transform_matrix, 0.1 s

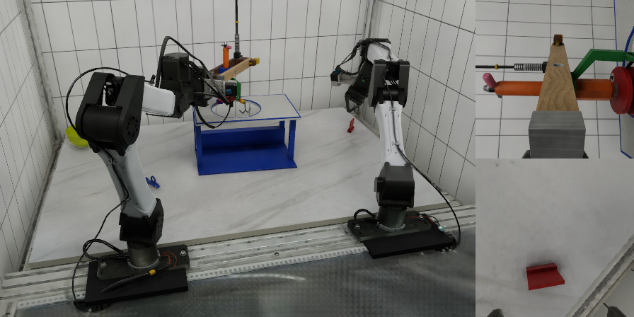R 543 -457 106, 37 6 -93, 66 -72 22, 65. L 373 81 298, 80 -60 -6, -7 0 -100, 24. Camera -759 259 685, 85 -19 -49, -22 -98 0
right matrix: 0.652 0.661 0.372 0.543 0.692 -0.719 0.065 -0.457 0.310 0.215 -0.926 0.106; gripper: 0.065
left matrix: -0.599 -0.074 0.797 0.373 -0.800 0.005 -0.600 0.081 0.040 -0.997 -0.062 0.298; gripper: 0.024

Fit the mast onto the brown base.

right matrix: 0.658 0.684 0.315 0.538 0.702 -0.708 0.072 -0.465 0.272 0.174 -0.946 0.085; gripper: 0.066
left matrix: -0.601 -0.013 0.799 0.378 -0.799 -0.012 -0.601 0.080 0.017 -1.000 -0.004 0.312; gripper: 0.000
